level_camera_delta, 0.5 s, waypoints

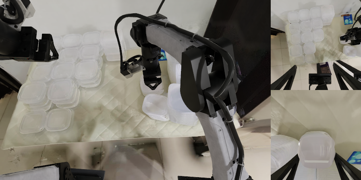R 41 533 406, 6 100 -2, -9 2 100, 85. L -266 281 301, 2 88 47, 100 1 -6, 92. Camera 597, -4 83 55, 100 5 0

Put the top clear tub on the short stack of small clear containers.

R488423480505507504494 L500500500
